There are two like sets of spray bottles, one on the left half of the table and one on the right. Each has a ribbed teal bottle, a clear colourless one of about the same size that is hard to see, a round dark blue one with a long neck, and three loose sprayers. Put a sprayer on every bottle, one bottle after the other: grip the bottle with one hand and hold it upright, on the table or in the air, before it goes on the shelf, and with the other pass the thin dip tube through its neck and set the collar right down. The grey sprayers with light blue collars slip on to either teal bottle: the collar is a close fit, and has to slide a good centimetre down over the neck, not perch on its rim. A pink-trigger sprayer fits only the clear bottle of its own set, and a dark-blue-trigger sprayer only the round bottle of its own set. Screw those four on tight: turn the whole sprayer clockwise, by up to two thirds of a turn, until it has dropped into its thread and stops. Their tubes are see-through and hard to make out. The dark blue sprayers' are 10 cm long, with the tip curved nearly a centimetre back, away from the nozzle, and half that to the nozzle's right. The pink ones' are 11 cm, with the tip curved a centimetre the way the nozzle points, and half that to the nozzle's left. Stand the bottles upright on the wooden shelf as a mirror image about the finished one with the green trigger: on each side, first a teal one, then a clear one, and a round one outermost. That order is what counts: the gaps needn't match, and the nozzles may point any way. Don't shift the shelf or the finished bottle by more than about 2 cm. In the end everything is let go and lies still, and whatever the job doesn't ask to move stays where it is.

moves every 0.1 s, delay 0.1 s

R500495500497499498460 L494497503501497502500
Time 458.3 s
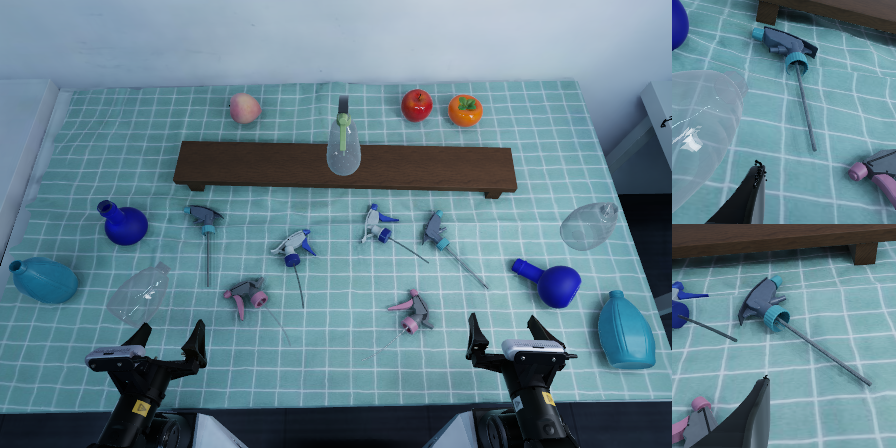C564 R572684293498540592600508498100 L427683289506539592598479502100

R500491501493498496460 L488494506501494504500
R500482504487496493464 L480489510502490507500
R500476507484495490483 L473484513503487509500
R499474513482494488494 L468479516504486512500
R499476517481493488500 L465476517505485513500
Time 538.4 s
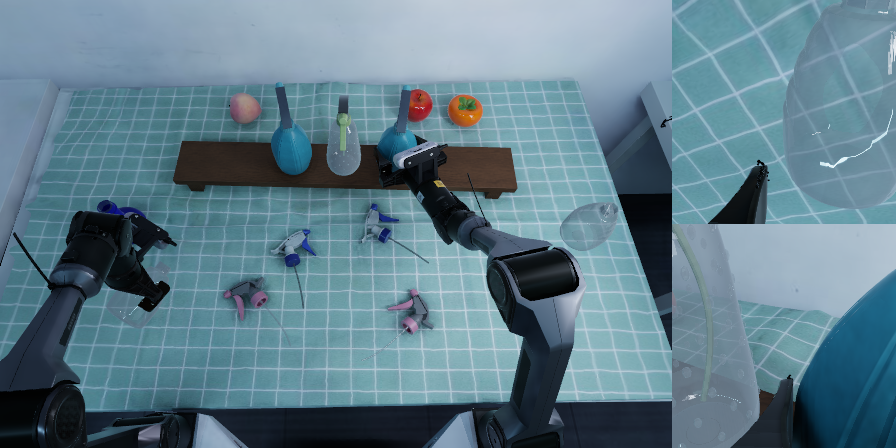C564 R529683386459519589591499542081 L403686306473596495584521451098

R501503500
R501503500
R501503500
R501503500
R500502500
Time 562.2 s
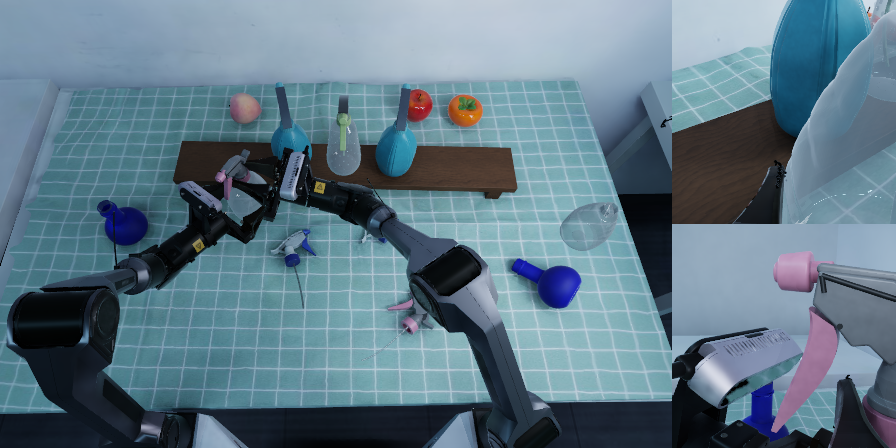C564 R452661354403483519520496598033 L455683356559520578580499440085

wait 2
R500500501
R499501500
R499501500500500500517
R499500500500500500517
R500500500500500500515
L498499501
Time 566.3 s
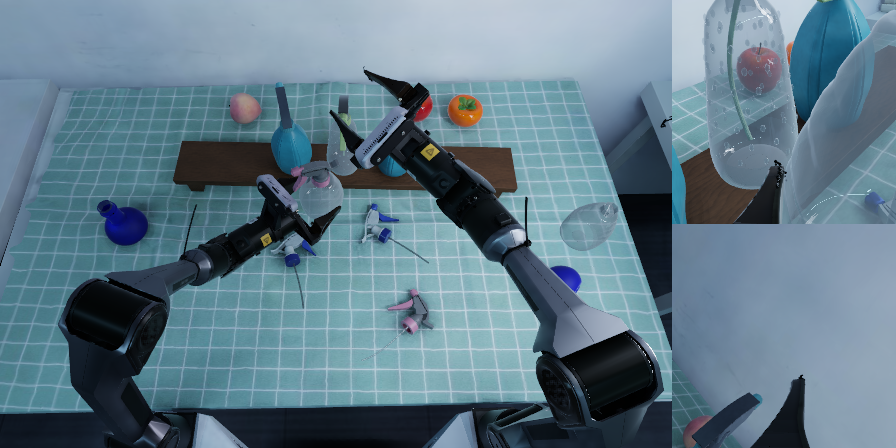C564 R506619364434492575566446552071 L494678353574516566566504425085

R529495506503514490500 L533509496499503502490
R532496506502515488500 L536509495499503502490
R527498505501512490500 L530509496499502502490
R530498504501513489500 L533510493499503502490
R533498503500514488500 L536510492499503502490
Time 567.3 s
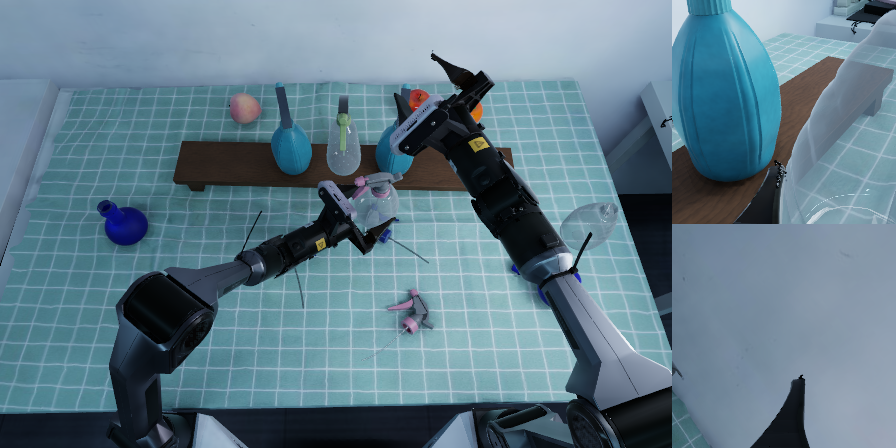C564 R530614366464504593561425527071 L521681349580516557557505418085

R532506495496512484500 L535512487498503502490
R527505496497509487500 L529511489498503502490
R529507494495509485500 L532512486498503502490
R531510492493509483500 L534513484498503501490
R526510492493507486500 L528512486498502501490
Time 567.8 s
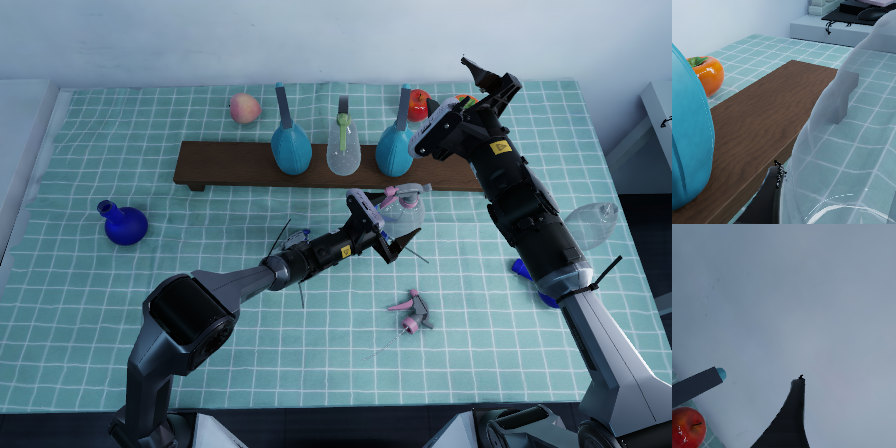C564 R542615363479512597550416521071 L533682345583516553553504415085

R526513489491506486500 L530513483498503502490
R527514487490506486500 L533513482499503502490
R522512489492505487500 L527512485499503502490
R522515487490504486500 L529513481498503502490
R523517484488504485500 L531514479498503502490
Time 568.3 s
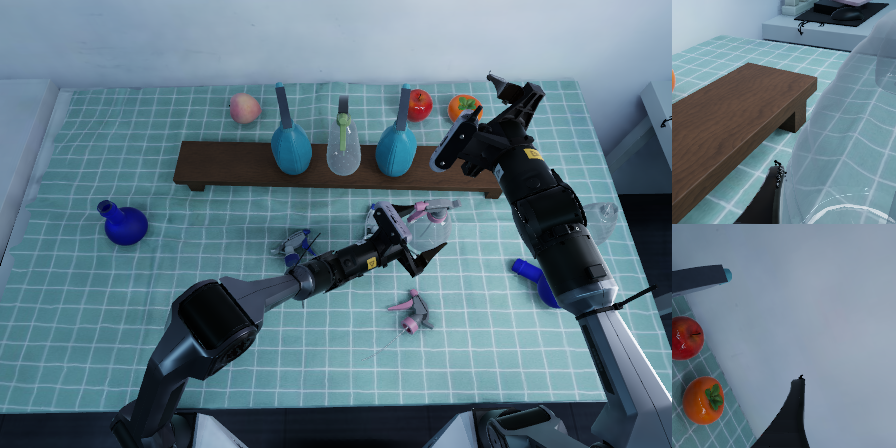C564 R552618358491526596535411528071 L545685338586516549549504413085

R520515486490503487500 L526513482498503501490
R518517484489502487500 L528515479498503501490
R519519481487501486500 L530516477498504502490
R515517484489500488500 L525514481498503502490
R514520482487499488500 L526516477498503502490
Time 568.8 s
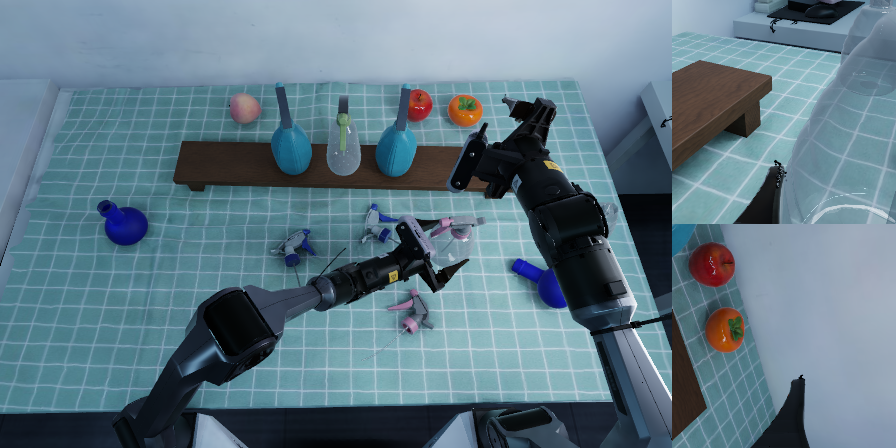C564 R560624351500541591519410540071 L557689331588516544544502410085

R514522479486498488500 L528518475498503502490
R511519482488498490500 L523516479499502502490
R510521479486496489500 L523521477499503502490
R510524476485494488500 L524524475498503502490
R508519482488495491500 L518520482498502502490
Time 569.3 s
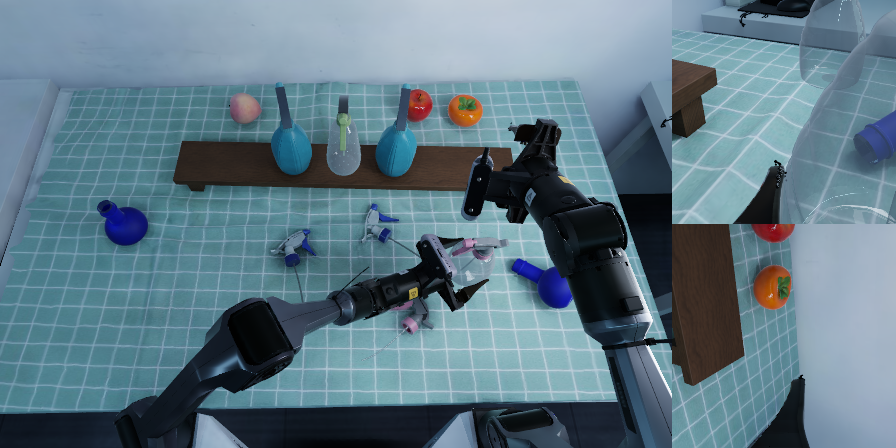C564 R564629344504554584506416553071 L565693324590517540541501409085

R507522480487493490500 L514519483
R506524476485492490500 L511518487499502502490
R506529471482489489500 L508514491
R505531468480488489500 L505510493
R504532468480486490500 L503506494
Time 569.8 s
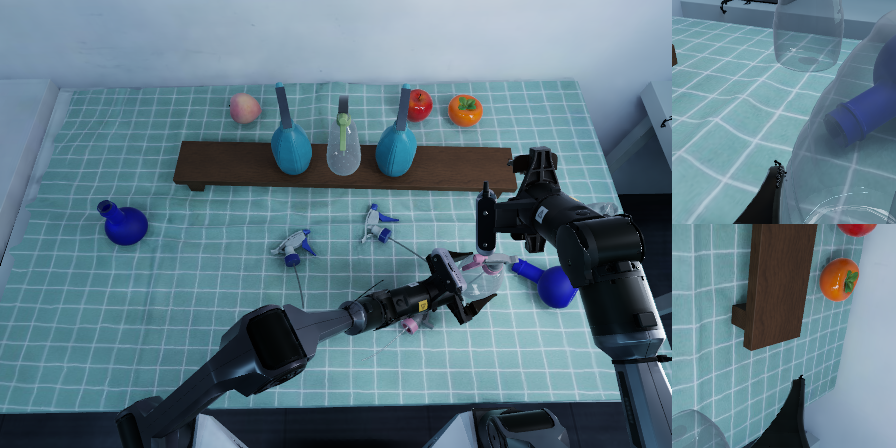C564 R568639333504570571485430570071 L571700319591518538538500408085

R503531470482486491500 L503504495
R502524479487490493500 L503504495
R501521483489491495500 L503504495
R501519485490493496500 L502504495
R501518485491493497500 L501504497
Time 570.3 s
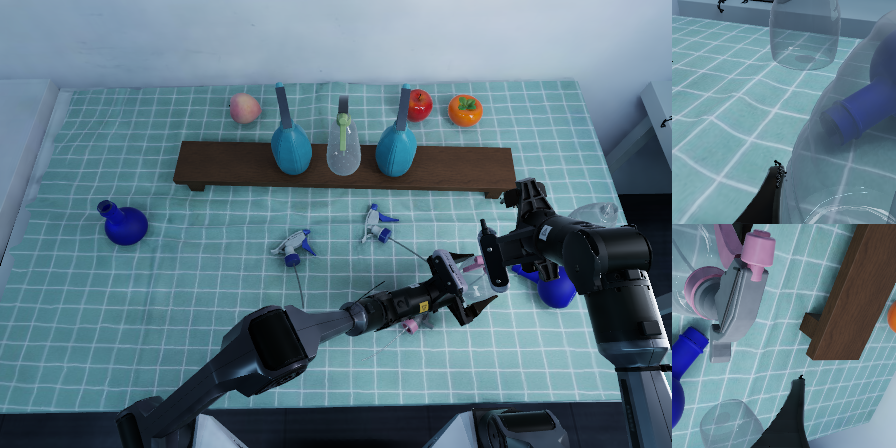C564 R568648323501583556468447578071 L571700318591518537538500407085

R501516487492493497500 L500502499
R501513490493495498500 L499502501
R501511492494496498500
R501510493495497499500
R501511493495497499500
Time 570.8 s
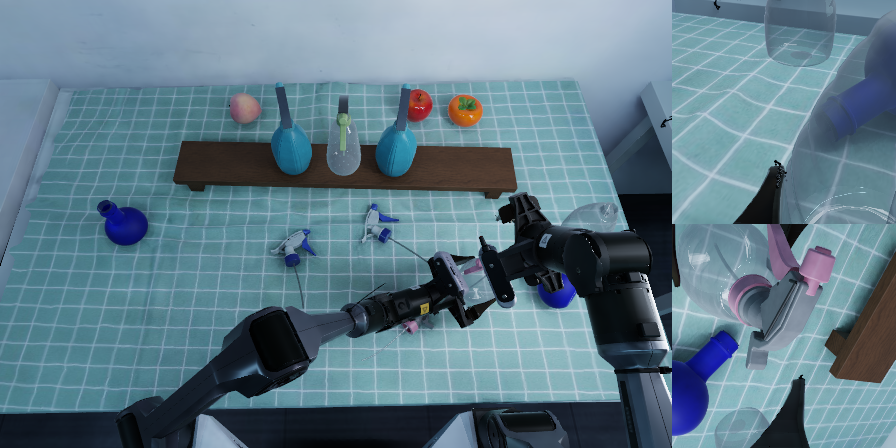C564 R569652319500587549460455580071 L572701317591519537538500407085

R501511493495496499500
R501511493495496498500
R501509495496498499500
R501506497497499499500
R501505498
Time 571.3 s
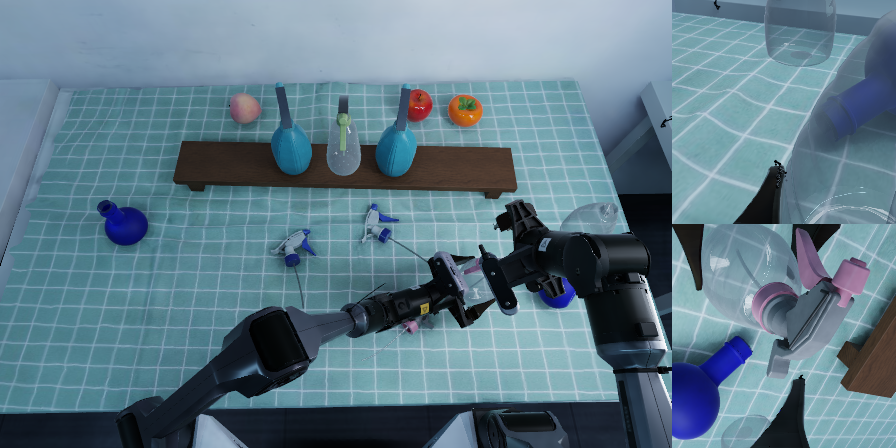C564 R569655317499589546456458579071 L572701317591519537538500407085

R501504498
R501504498
R501504498
R501503499
R501502500
R501502500
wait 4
R501505500497502501500
R501509500494504501500
R502518499489507503500
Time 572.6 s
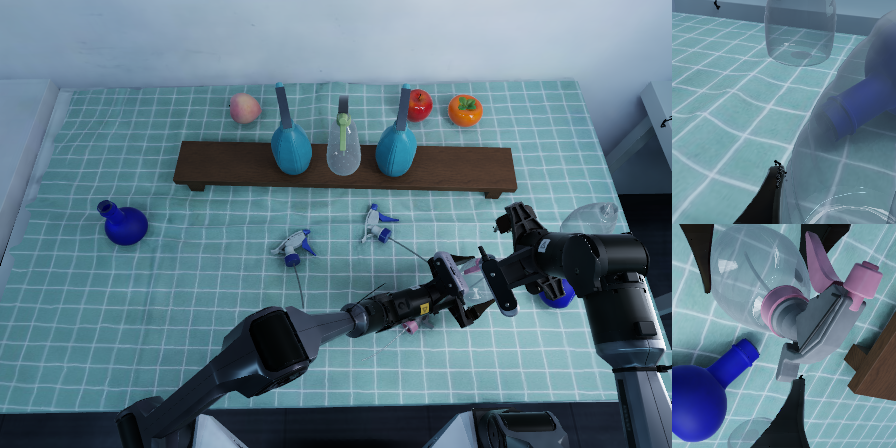C564 R569656316499590543456461581071 L572701317591519537538500407085

R502524499486510504500
R502529499485513505500
R502531498486515505500
R501532498486514505500
R501531498487512505500
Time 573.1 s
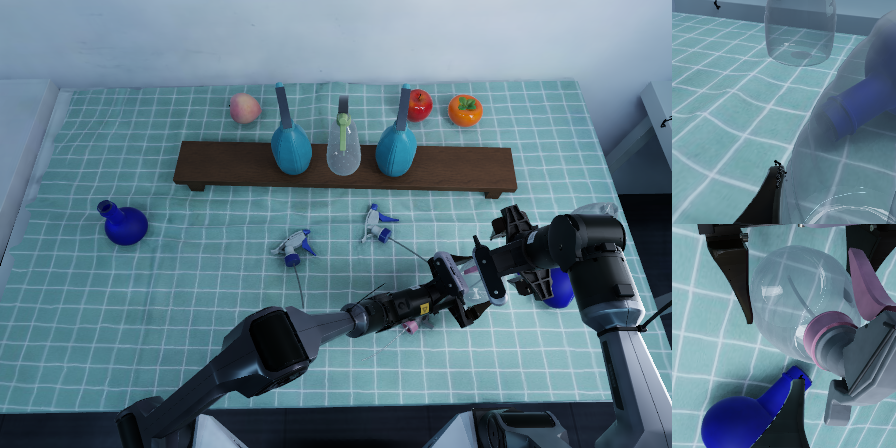C564 R570667316500597526470476592071 L572701317591519537538500407085

R499521499491508503500
R498518500493504502500
R498516501494502502500
R498515501494501502500
R498513501494501501500
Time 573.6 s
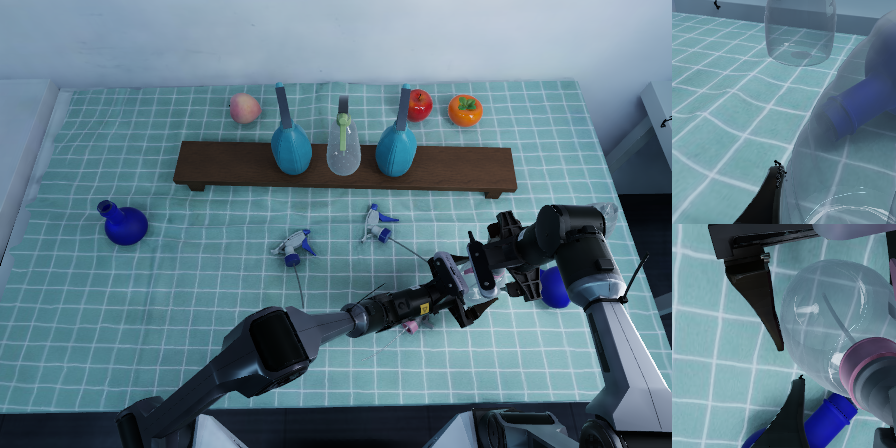C564 R571676315500599513478488597071 L572701317591519537538500407085

R498511501495501501500
R498508502497501501500
R498504502
R498501502
R498500502501501501460
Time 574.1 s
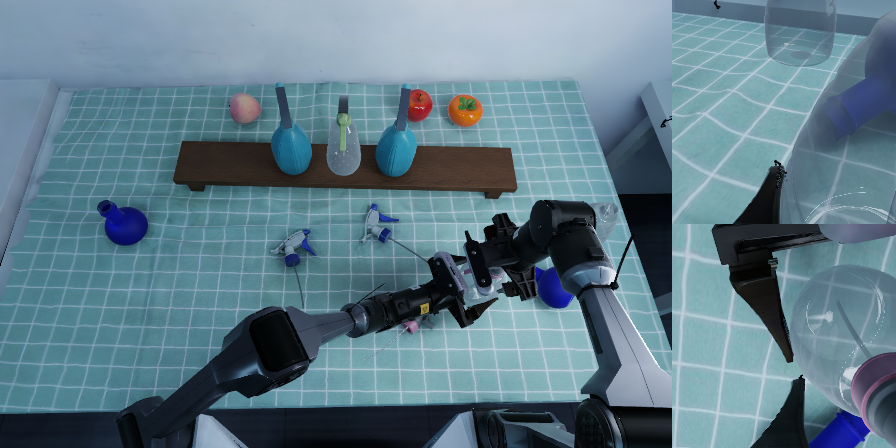C564 R571680315499600507479493597071 L572701317591519537538500407085

R498500502501501501460
R498500502501500501460
R499500501500500500462
R499500500500500500468
R499500500500500500468
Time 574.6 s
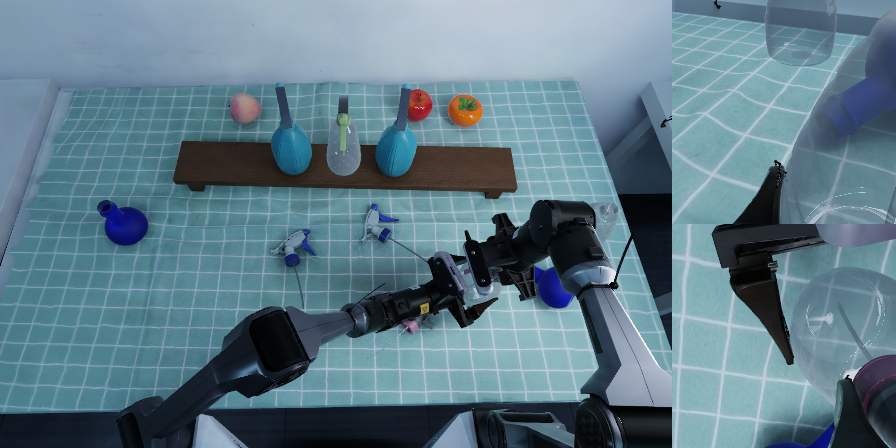C564 R571680315499600507479493598033 L572701317591519537538500407085

R499500501500500500468
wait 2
R500503501
R500505501
R500505500
R500507500
R500508501 L500498500
R500507501500520502490 L501497500
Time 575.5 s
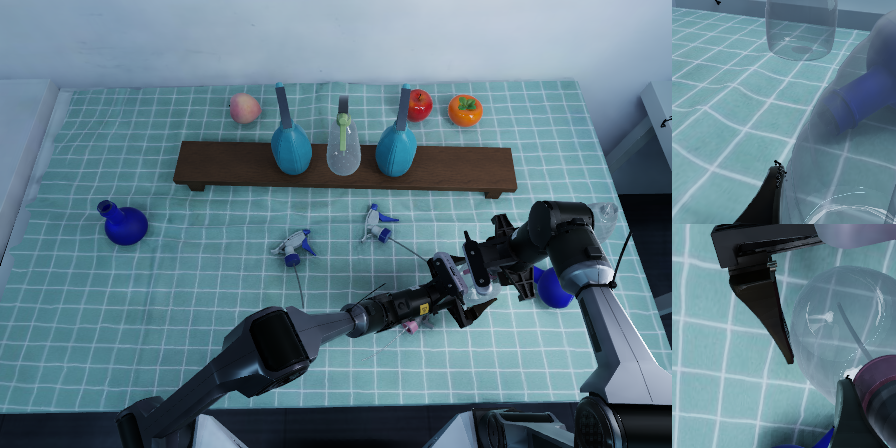C564 R571681315499600507480493598033 L571702317591520537538500407085

R500505501499539504490 L501495500
R500505500499555505490 L501495500
R500505499499560506490 L501496500
R500505499499562506490 L501496500
R500505499499562506490 L501496499
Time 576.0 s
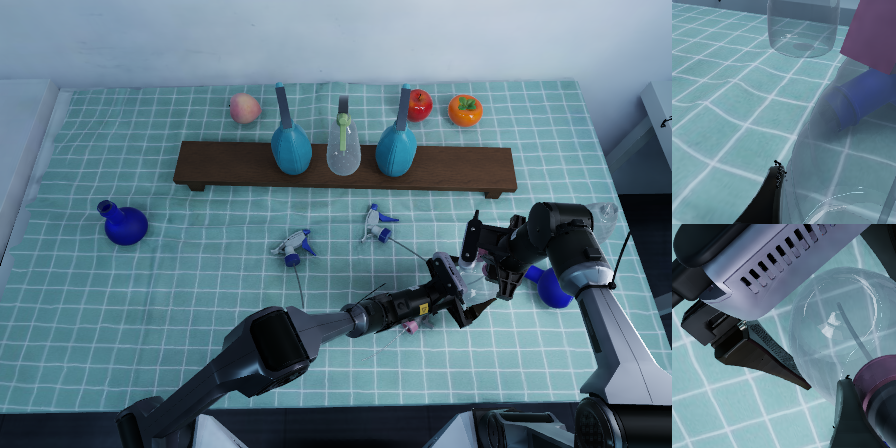C564 R570681315498600507537494593033 L571702317591521537538499408085

R500504499499563506490 L501496499
R500505500498564506490 L501497499
R500505500499564506490 L501497500
R500500500500500500490 L501497500
R500500500500500500490 L501497500
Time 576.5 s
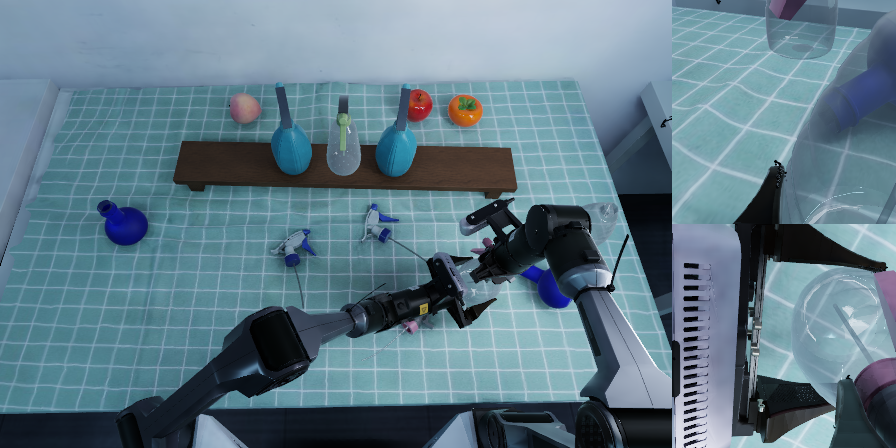C564 R570681314499600506589498546033 L571702317591520537537501407085

R500500500500495500490 L501498500
R500501500500497500490 L501498500
L501498500
L500498500
R500504500500493500490
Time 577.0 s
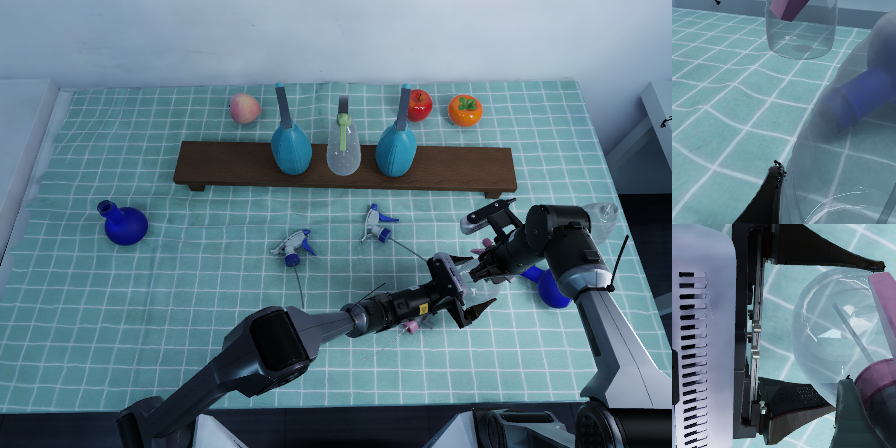C564 R570681314499600506589498546033 L571702317591520537537501407085

R500507500500488499490
R500507500500488499490
R500507500500485498490
R500507499500483498490 L501498499
R500506499499486499490
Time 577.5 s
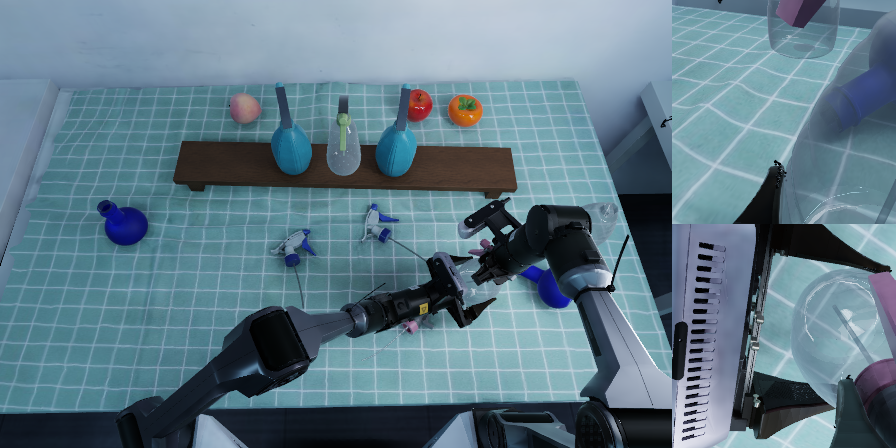C564 R570681315499600507582497556033 L571702317591520537538500408085

R500506499499491499490
R500506499499505500490
R500506499499516501490
R501506499498524502490
R501507499498529503490
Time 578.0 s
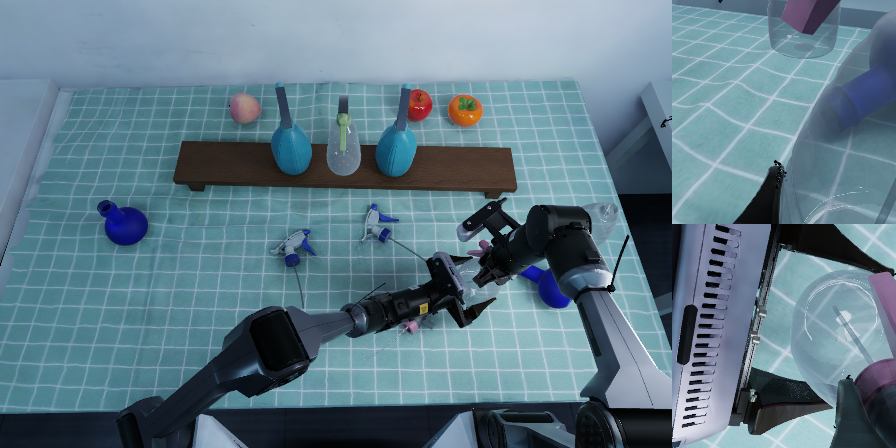C564 R570681315499600508580497560032 L571702318590521537538500408085

R501506499498532503490
R500506499499534503490
R500500500500500500490
R500500500500500500490
hold
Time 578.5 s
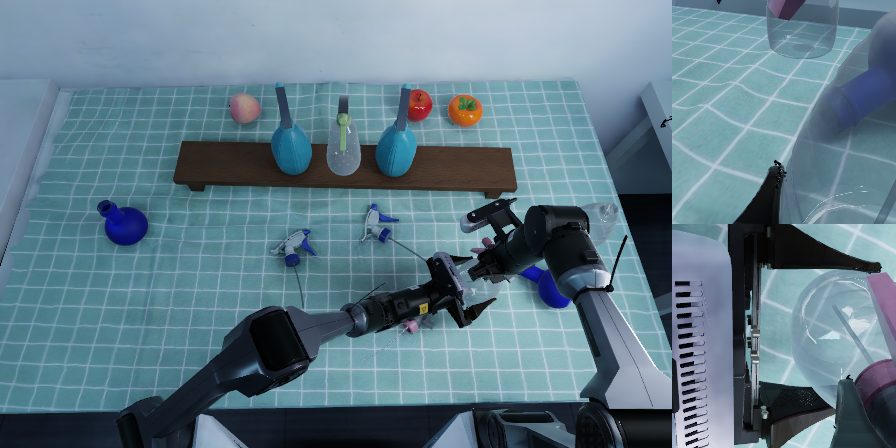C564 R570681315499600507590498543033 L571702317591520537538500407085

hold
hold
R500499500500501500540
R500497500500501500540
R500495500500501500534
R501493499500501500515 L497508502
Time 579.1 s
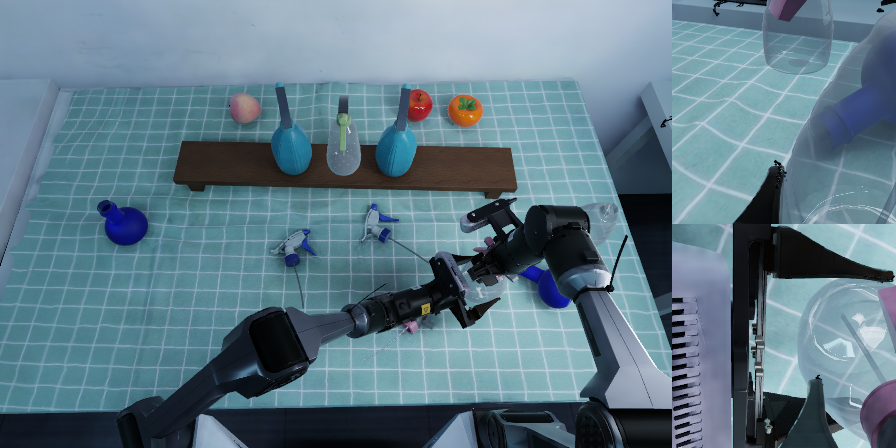C564 R570681315499600507590498543064 L572699317591517537537500407085

R501484499503501500500 L496512503499499503490
R502475499506501500500 L496512503499499503490
R503462498511501499500 L496511503
R504454497516501499500 L497510502
R504460497515501499500 L497510502
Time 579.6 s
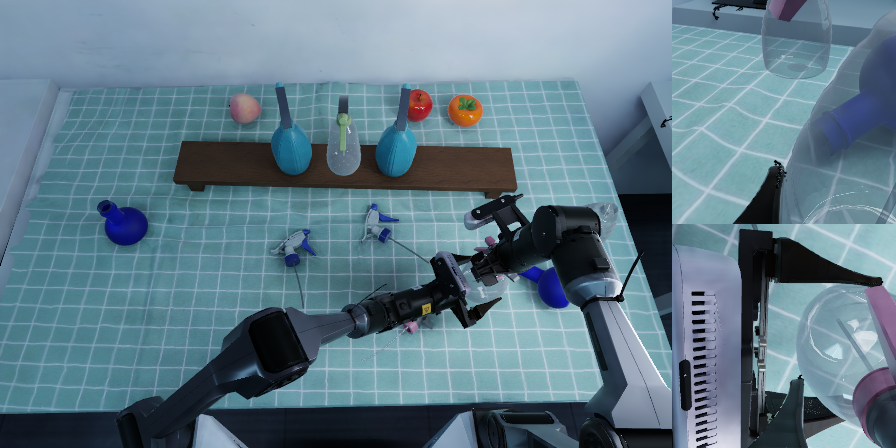C564 R570675315498599514591496542072 L573698317591517537537500407085

R504459498516502500500 L494503506497498501490
R503456500517502500500 L492496510494497499490
R502458501516502500500 L492492512494496498490
R497451508518502504473 L486475521490494494490
R492444515520502507473 L481460529487492491490
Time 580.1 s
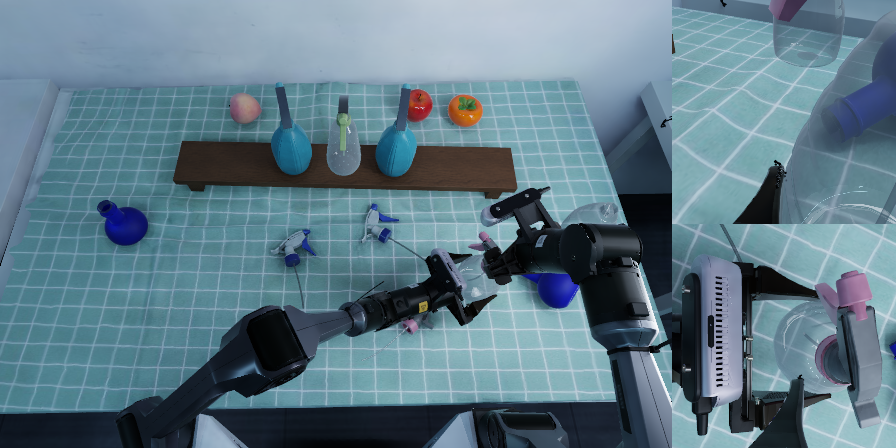C564 R570660315497594534591488539067 L570700319590519538540495408085

R487434521522502510485 L474450536483490488490
R484429523522501511500 L470446539483489487490
R485426522523500510500 L466447538483489487490
R487426520522499508500 L465449537484490487490
R492443517518498503500 L467456531486492488490
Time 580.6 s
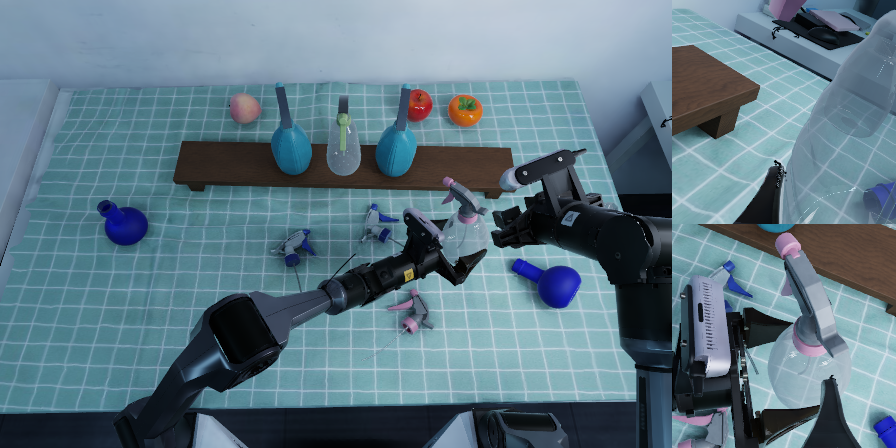C564 R564635323485580558593491536046 L560681334586514549551468420085

R497459515513497499500 L470462526489493489490
R500470513510497496500 L473466522491494490490
R501479510507497496500 L482477514494496494490
R503493509504497493500 L481477513495496494490
R506504509500497489500 L478474515495496494490
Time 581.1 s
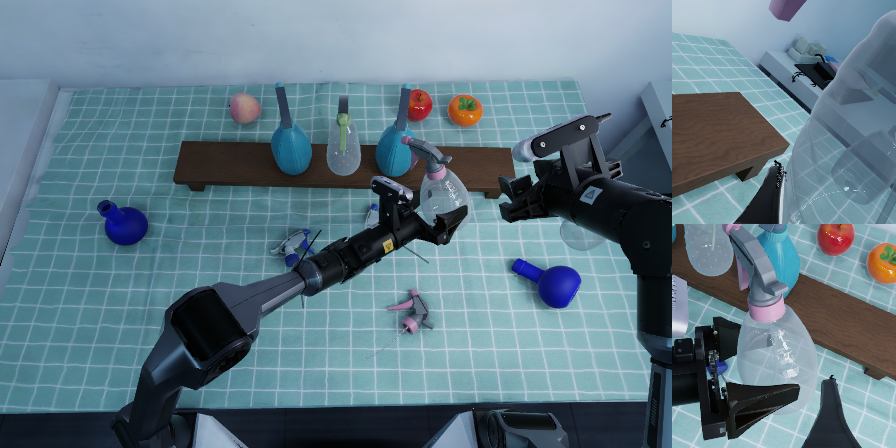C564 R562622328483571568591486538046 L549668344582510557553449433085

R508511511499497487500 L473470518494495492490
R508508508499498489500 L479475514496496494490
R508513507498498489500 L478475513496496494490
R507520506496497488500 L476475514496496494490
R508527507494496487500 L472472516495495492490
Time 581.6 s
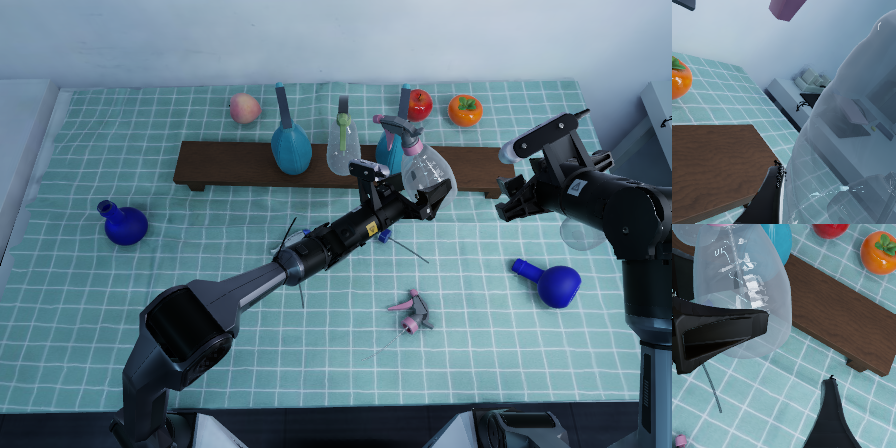C564 R564627331489576564587476544046 L540659351578507562552439441085

R507520506495497490500 L478477512497496494490
R506520506495497490500 L477476512497496494490
R505523505494496489500 L474475512497496494490
R505529505492495487500 L470472514496495492490
R505521504495497490500 L476478511498496494490
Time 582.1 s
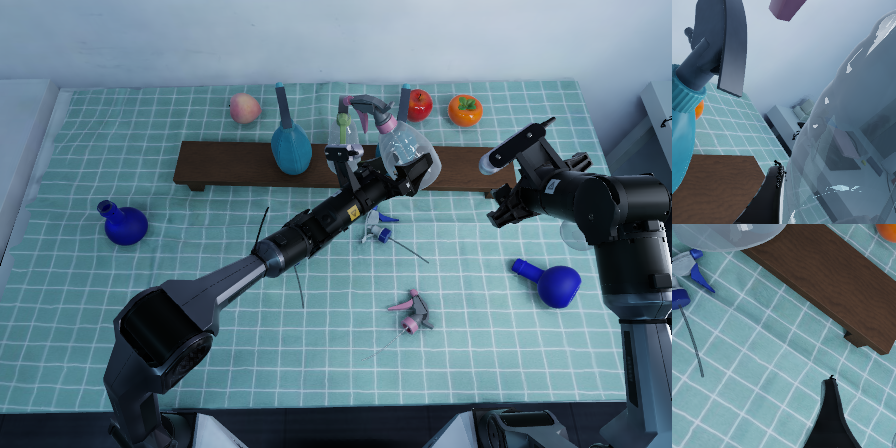C564 R565638333496583555580470552046 L530650357574503567549430449085

R504522504494496491500 L475478510499496494490
R502524504494495490500 L473476510498496494490
R501529505492494489500 L468472511498495493490
R501521504494496491500 L475477509499496495490
R499522505494495492500 L475478508500497495490
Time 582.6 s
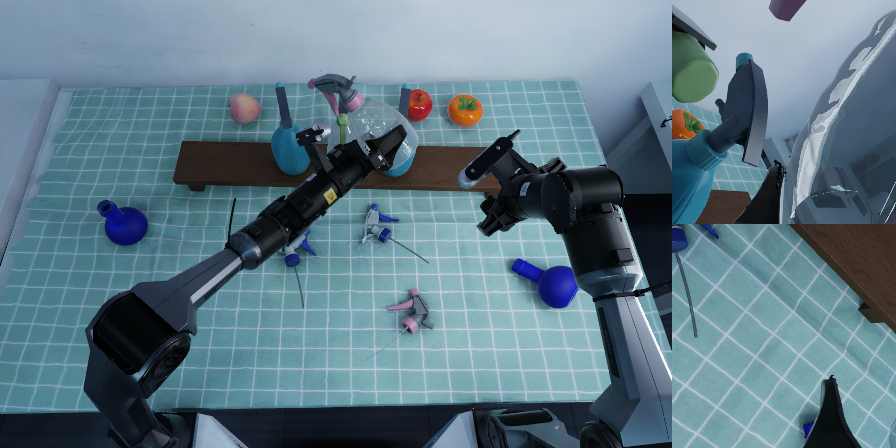C564 R565650334503589545572467561046 L519641362569498573545422456085

R496525505493494492500 L472478509500496494490
R494531505491493491500 L467475510499495493490
R496522505494495493500 L474478507500496495490
R493523505494495494500 L473477506501497495490
R488525507493494495500 L471477506501496495490
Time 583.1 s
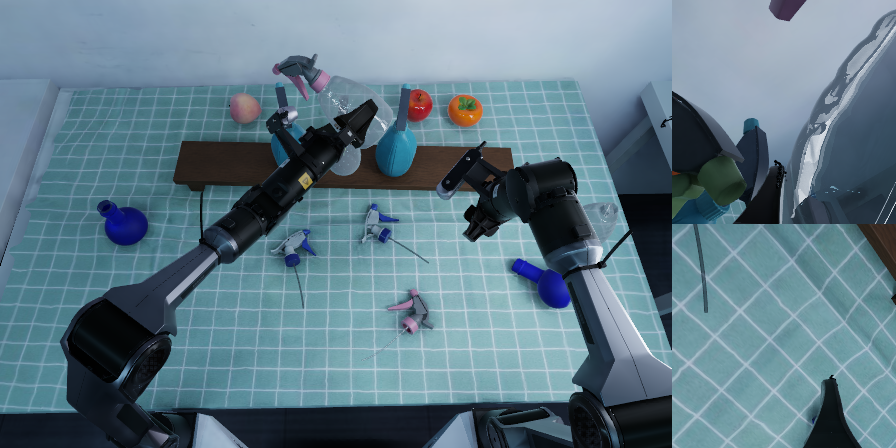C564 R563661335508594534565470570046 L508633366563494577541418460085

R483531508491492495500 L465475508501495494490
R488522506494494496500 L474479505501497496490
R485520508495495497500 L473479504502497496490
R479520509495496499500 L471478504502496496490
R474524511493495500500 L465475505502495496490
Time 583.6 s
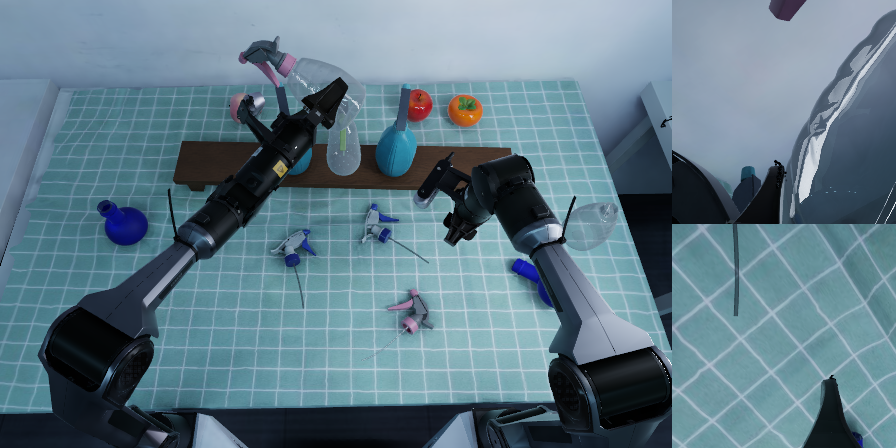C564 R556673337509597522557477579046 L496626370558490581537415463085

R480516509496497500500 L473479504502496497490
R477514509497498502500 L472480503503496497490
R472514510496499503500 L469480503503496498490
R465518511495499505500 L464477503504495497490
R473513508496500504500 L472481502504496498490
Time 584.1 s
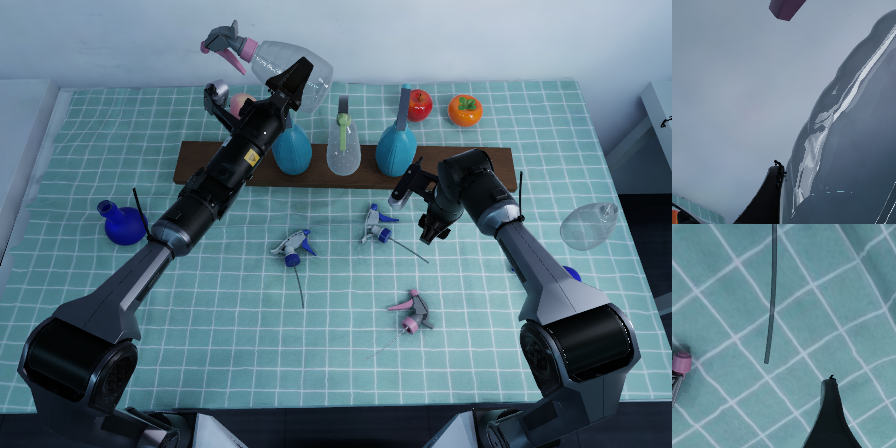C564 R546682340507599514553485583046 L483619372551486585534413465085

R473511506497501505500 L472481501504496499490
R469510507497501506500 L468481501505496499490
R463513509496501507500 L461478501506495500490
R473508506497501505500 L472482499505497500490
R478505504498501504500 L472484499506497502490
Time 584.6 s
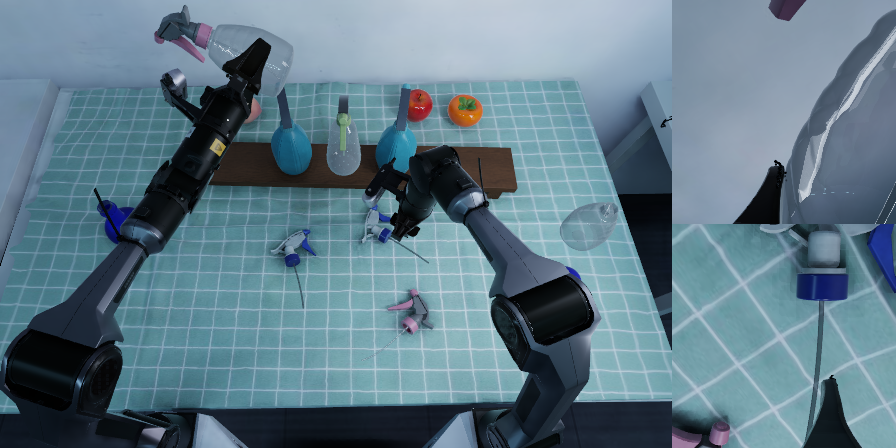C564 R535690343500600507554494584046 L470613375545482588534413464085

R481503504499502504500 L468485501507496504490
R479503505499502505500 L463484501508494505490
R485501504499501503500 L458489504508493508490
R491498502 L458493505508493511490
R497495502 L465496504507494512490
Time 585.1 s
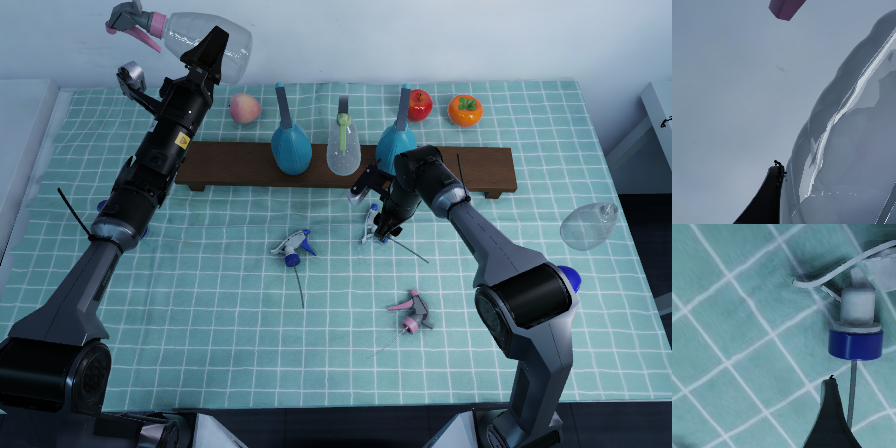C564 R526694344494600503555501583046 L453609377537478590542417462085

R499494502 L470506507507495517490
R499494501 L472515511506496520490
R499494501 L481514510505497517490
R499495500 L486521512504498518490
R500496500 L489526513504499520490
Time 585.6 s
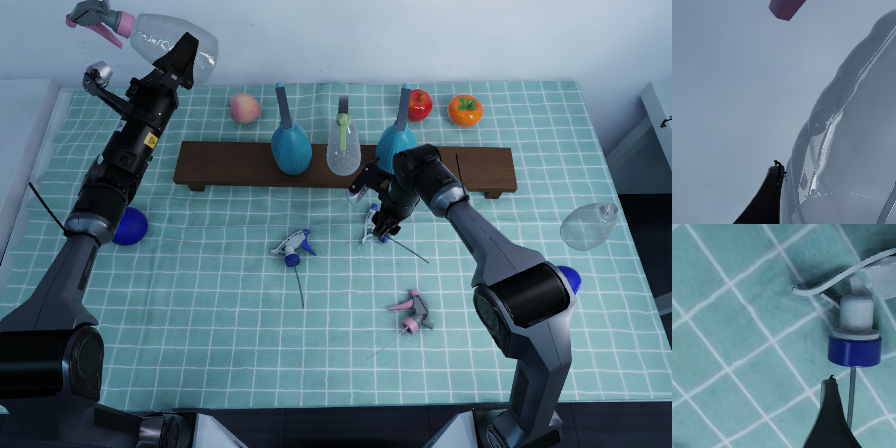C564 R526694344494600504555500583046 L440614380535480591560430462085

R500497500 L493522511503501517490
R501498500 L494527511502501518490
L497532511502502518490
L499529510503503518490
L501533510502504517490
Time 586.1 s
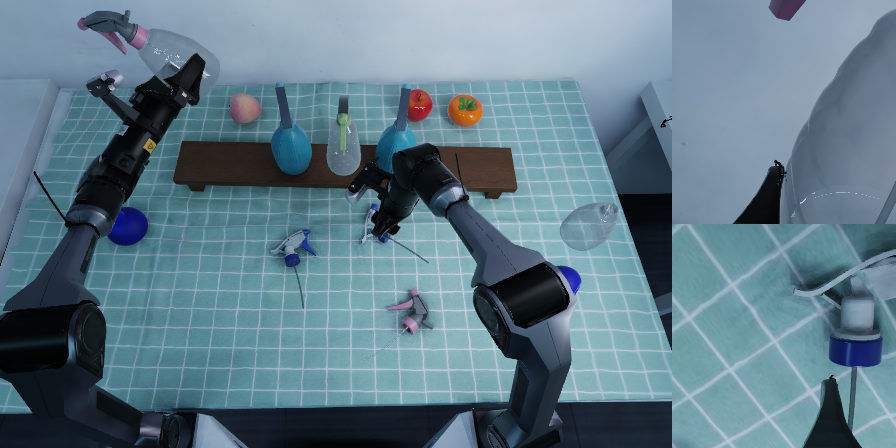C564 R526693344494600503556500583046 L437627385540488591574445461085

L502536509501504518490
L504536508501504517490
L505538507501505517490
L507540506502506516490
L507541505502507516490
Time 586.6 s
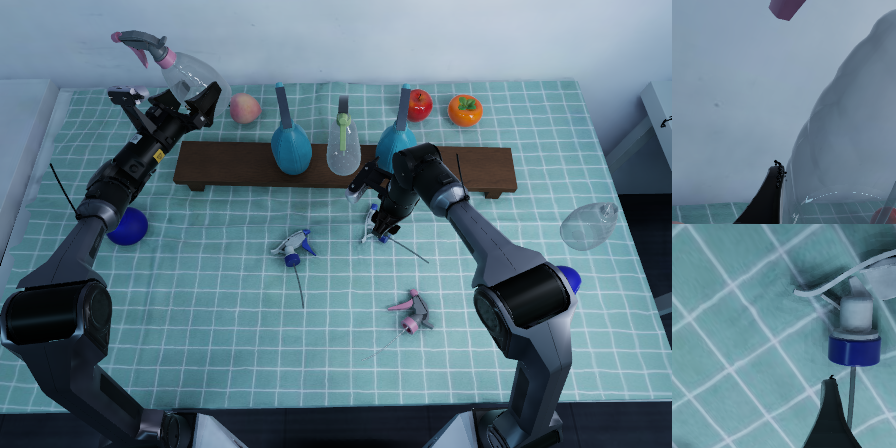C564 R525693344494600504556500583046 L438643388546499589582462457085

L506527504502506512490
L507527502501506511490
L508530501501507512490
L510536501501508513490
L507528500501506510490
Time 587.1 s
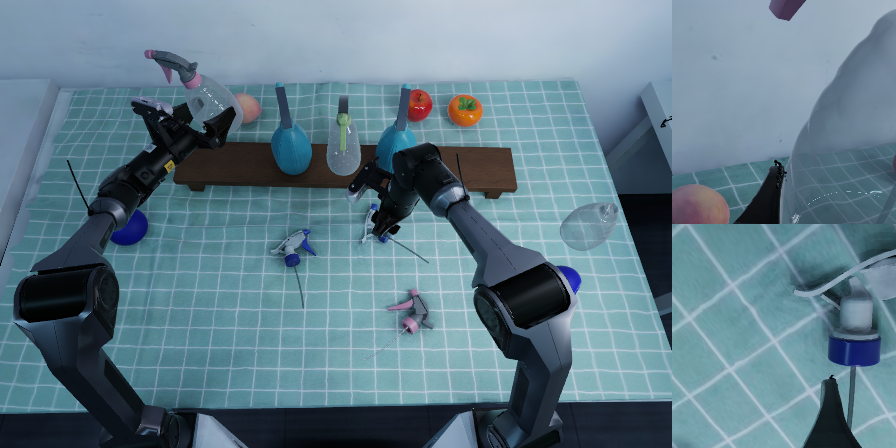C564 R525693344494600504556500583046 L440656389552507585583474451085

L508527499501506509490
L509525498502507509490
L510526497501507509490
L509524498501507508490
L508518498501506506490
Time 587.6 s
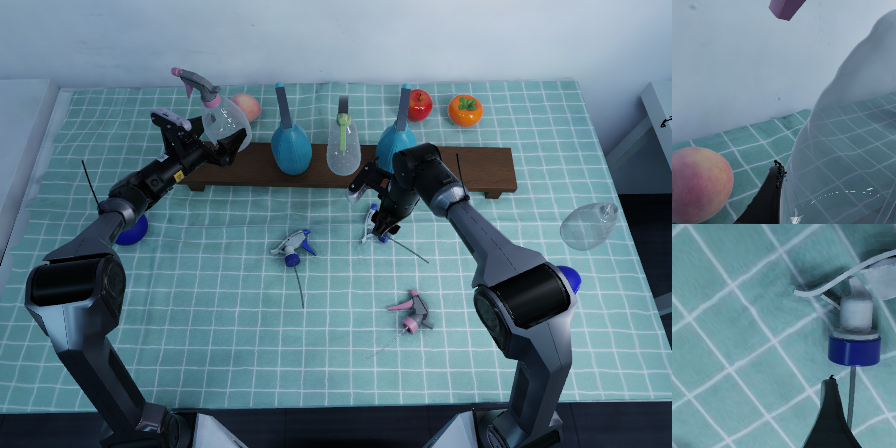C564 R525693344494600504556500583046 L443670388558515580581484444085

L508514498501505505490
L507510498502504504490
L506508499502504503490
L506508498501504503490
L506508498501504502490
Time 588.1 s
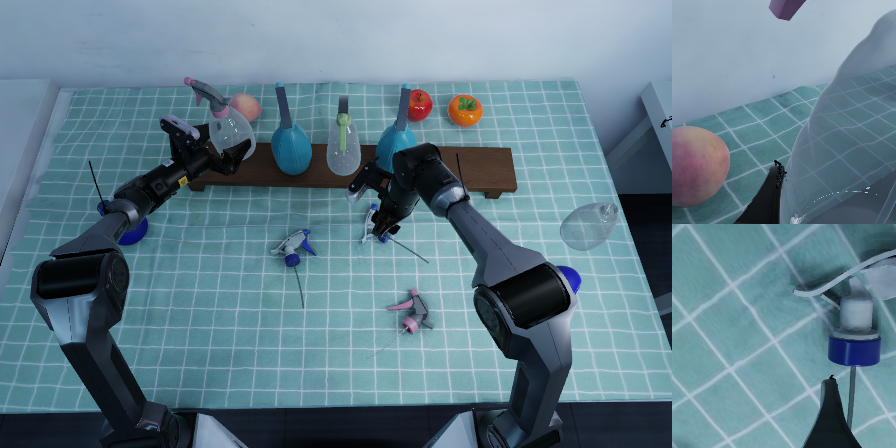C564 R525693344494600504556500583046 L444676387561519577579489440085

L506507498501504503490
L507506498501504502490
L506504499501503502490
L505501500501502501490
L505499500
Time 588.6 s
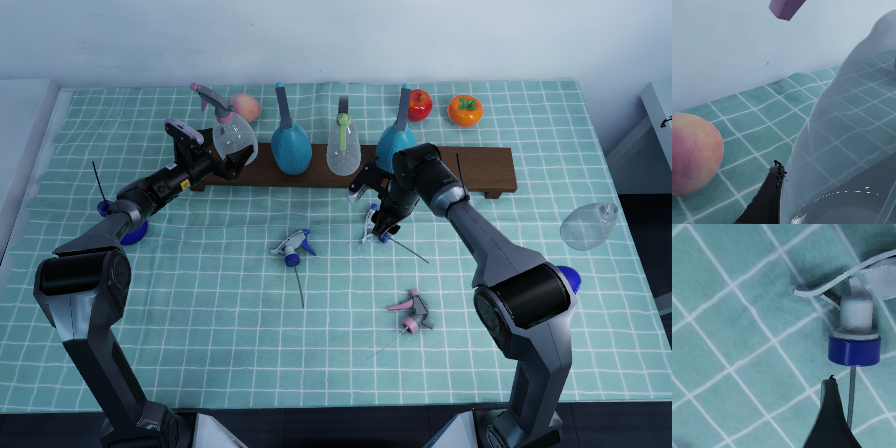C564 R525693344494600504556500583046 L445679387562521576578490439085

L505498500
L505499500
L505499500
L504499500
L503499500
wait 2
